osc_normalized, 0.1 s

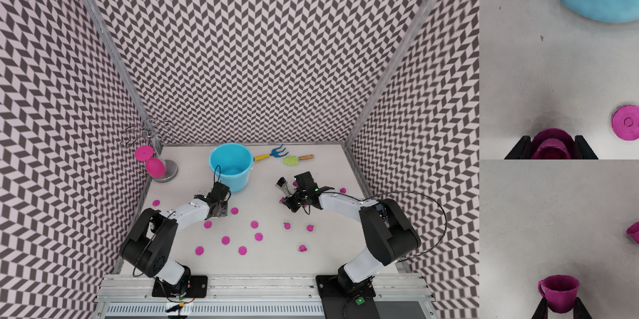R 333 -132 51, 35 38 -85, 73 -69 -1, 21. L 302 184 40, 41 0 -91, -1 -100 0, 35. Camera -102 65 887, 64 2 -77, 0 -100 -2

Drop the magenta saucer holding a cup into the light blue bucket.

[0.000, 0.000, 0.000, 0.000, 0.000, 0.000, 0.67, 0.000, 0.000, 0.000, -0.002, 0.003, 0.003, 0.39]
